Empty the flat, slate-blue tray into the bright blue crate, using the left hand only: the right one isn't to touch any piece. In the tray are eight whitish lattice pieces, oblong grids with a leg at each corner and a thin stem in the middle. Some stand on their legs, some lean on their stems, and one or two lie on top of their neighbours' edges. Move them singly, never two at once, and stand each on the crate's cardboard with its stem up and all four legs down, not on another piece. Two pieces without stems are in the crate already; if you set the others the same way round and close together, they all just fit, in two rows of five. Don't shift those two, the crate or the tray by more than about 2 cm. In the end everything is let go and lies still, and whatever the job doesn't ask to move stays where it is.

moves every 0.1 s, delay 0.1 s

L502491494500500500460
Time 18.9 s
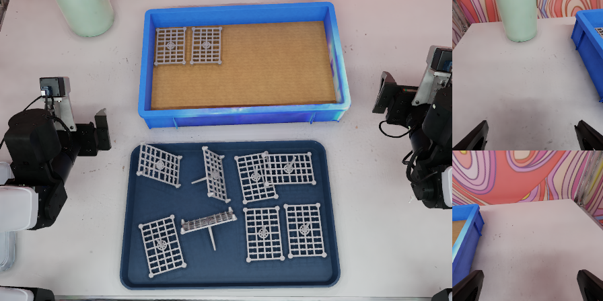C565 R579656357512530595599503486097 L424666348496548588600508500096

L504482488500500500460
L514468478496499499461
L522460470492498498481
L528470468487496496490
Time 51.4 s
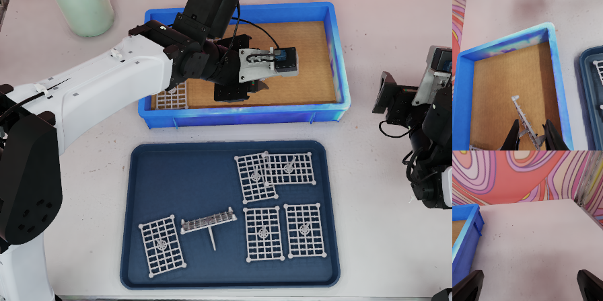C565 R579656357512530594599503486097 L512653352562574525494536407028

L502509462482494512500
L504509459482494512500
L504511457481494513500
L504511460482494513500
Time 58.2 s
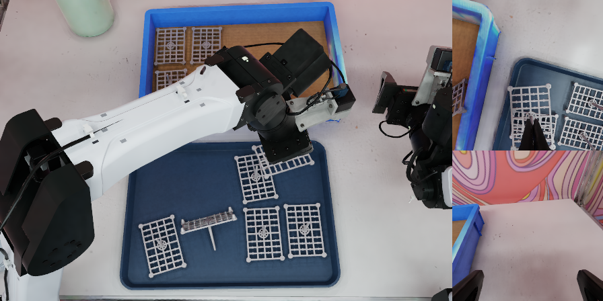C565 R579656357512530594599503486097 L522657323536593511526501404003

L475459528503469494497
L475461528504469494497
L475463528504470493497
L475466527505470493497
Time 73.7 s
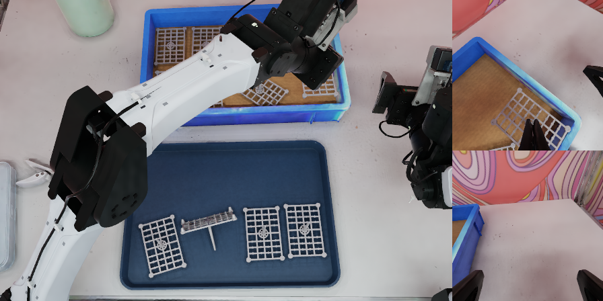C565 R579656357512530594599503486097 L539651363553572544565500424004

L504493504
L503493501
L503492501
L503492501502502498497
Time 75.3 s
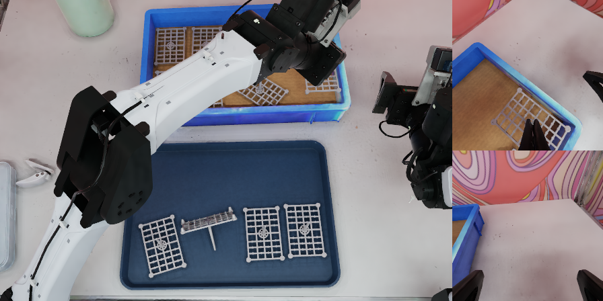C565 R579656357512530594599503486097 L540650364554571545564500423004

L500498499
L500498499
L500498500
L500498499
L500498500
L500498499
L500507500
L500515501501501500497
L499516501
L498521499
L499519500
L499519501501500500497
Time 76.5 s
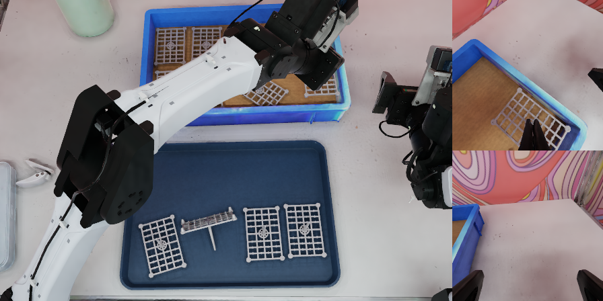C565 R579656357512530594599503486097 L540654364555571545563500423004

L499518501
L499517500
L499516500
L499515500
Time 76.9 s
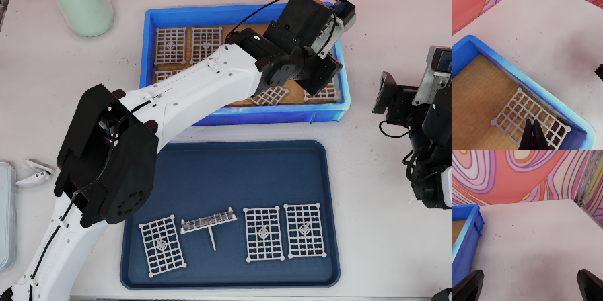C565 R579656357512530594599503486097 L541658364555570545563500423004

L498516500
L498519499
L497519499
L497518498
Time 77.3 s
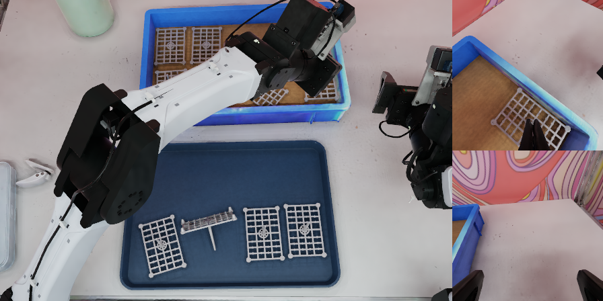C565 R579656357512530594599503486097 L541659365556569546563500423004

L497516499
L497516498
L496516498
L496517498
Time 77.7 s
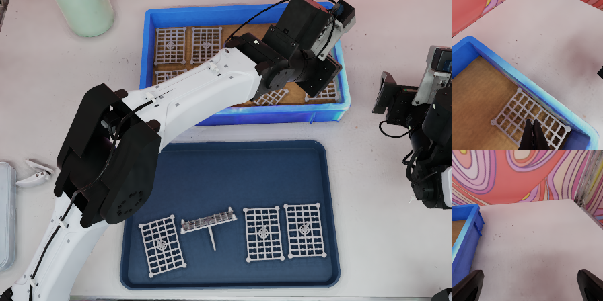C565 R579656357512530594599503486097 L541659365556568546563500423004

L497515498
L498511499
L498509500
L499508500
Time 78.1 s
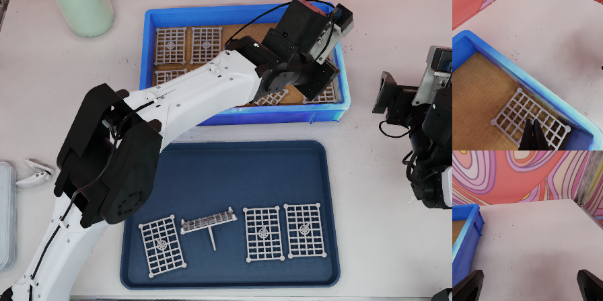C565 R579656357512530594599503486097 L540661364556569546563500422004

L499507500
L499505501
L499503501
hold
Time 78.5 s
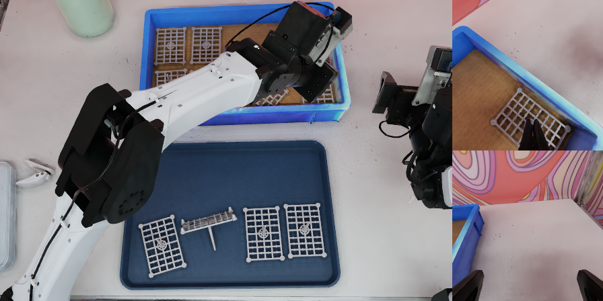C565 R579656357512530594599503486097 L540663364555570545563500422004

hold
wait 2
L500499500501500499526
L500499500501500499526
L500499500500500499519
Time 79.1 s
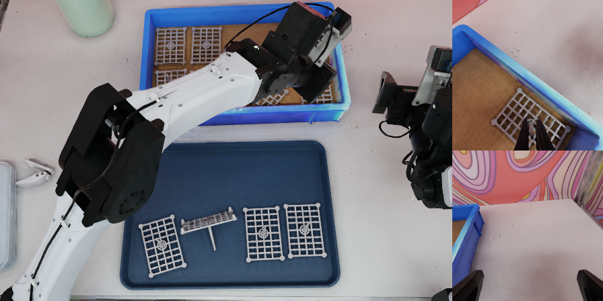C565 R579656357512530594599503486097 L540663364555570545563501422019

L500498500
L501497500
L501497500
L496487497
L491478494500499501500
L485474492500492500500
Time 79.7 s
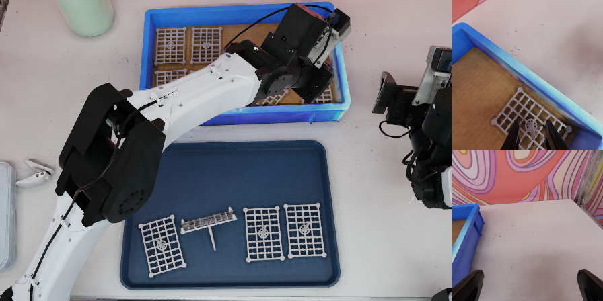C565 R579656357512530594599503486097 L540664364555570545563501423028

L480467491501485500500
L478464493502478498500
L478466496502473497500
L480474495501471497500
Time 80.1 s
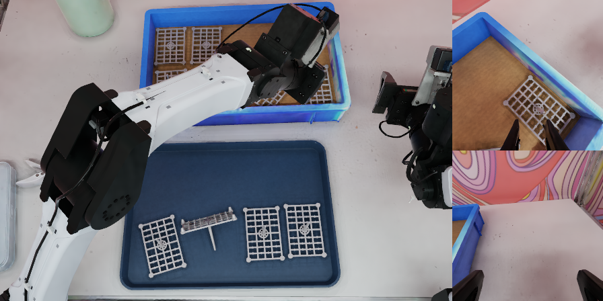C565 R579656357512530594599503486097 L533660363547572551572501431028

L479480495501470498500
L476484495500470498500
L473485495500469498500
L471484495501469498500
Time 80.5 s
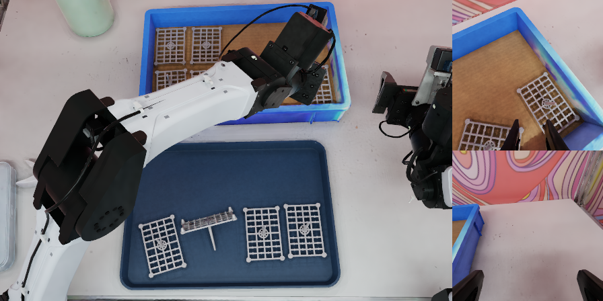C565 R579656357512530594599503486097 L529659362533572561587501451028

L471484495501468498500
L471484494501470499500
L470485493501471499500
L472483495502476499500
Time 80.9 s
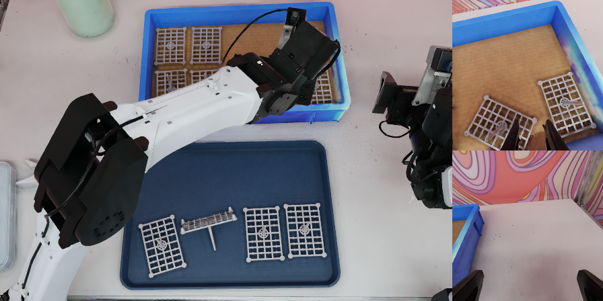C565 R579656357512530594599503486097 L522660362516572567597501476028

L476482496503481499500
L479481496503485499500
L483481496503489499500
L484481495503492499500
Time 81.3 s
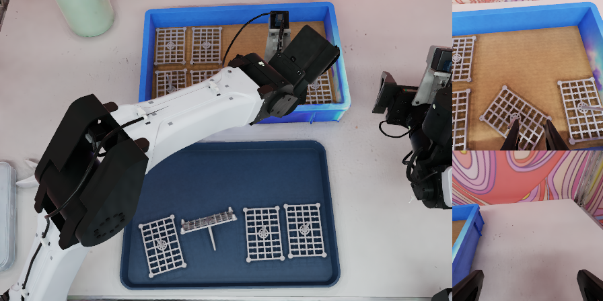C565 R579656357512530594599503486097 L516660362505572569600501492028

L483483495502495500500
L483485496502496500500
L485485497503497500500
L488484499503497499500
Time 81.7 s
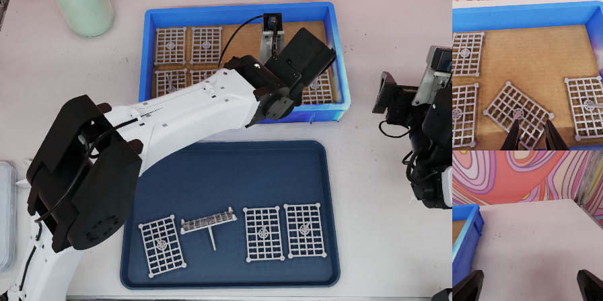C565 R579656357512530594599503486097 L514660360503573569600501495028

L490483500503497499500
L494481501503497499500
L494481500503497499500
L495481499503498499500
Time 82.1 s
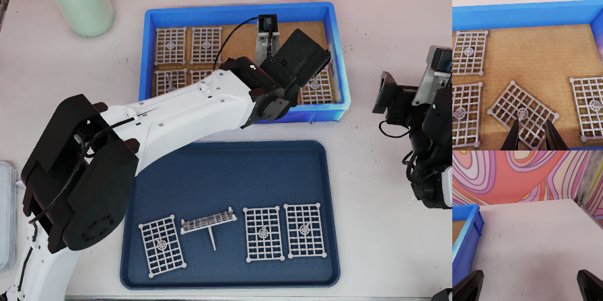C565 R579656357512530594599503486097 L512661360502573569600501495028

L495482499503498499500
L495484499503498499500
L495491499
L496499499
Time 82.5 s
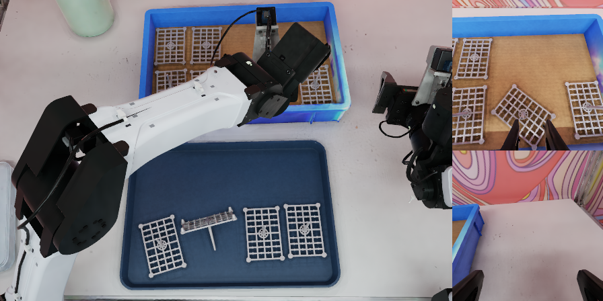C565 R579656357512530594599503486097 L512655361503570571600499496028

L497505499
L499506499
L499505499
L500504499
